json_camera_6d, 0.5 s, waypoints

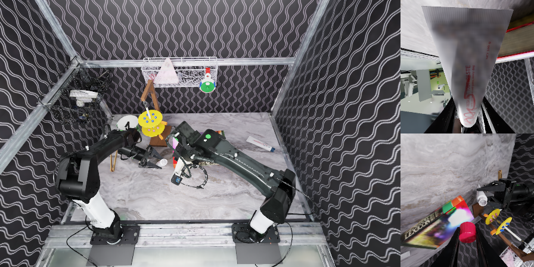R -81 108 707, -43 33 84, -83 -50 -23, 27. L -187 141 805, 87 43 25, 27 -83 48, 37. Camera 867, -1 -63 -78
{"right": {"position": [-0.081, 0.108, 0.707], "rotation": [-0.345, 0.800, -0.491, -0.834, -0.501, -0.230], "gripper": 0.027}, "left": {"position": [-0.187, 0.141, 0.805], "rotation": [-0.418, 0.346, 0.840, 0.272, -0.834, 0.480], "gripper": 0.037}}

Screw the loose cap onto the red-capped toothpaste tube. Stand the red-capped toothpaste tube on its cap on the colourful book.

{"right": {"position": [-0.119, 0.105, 0.708], "rotation": [-0.229, 0.861, -0.454, -0.842, -0.409, -0.352], "gripper": 0.000}, "left": {"position": [-0.187, 0.141, 0.805], "rotation": [-0.418, 0.346, 0.840, 0.272, -0.834, 0.480], "gripper": 0.000}}
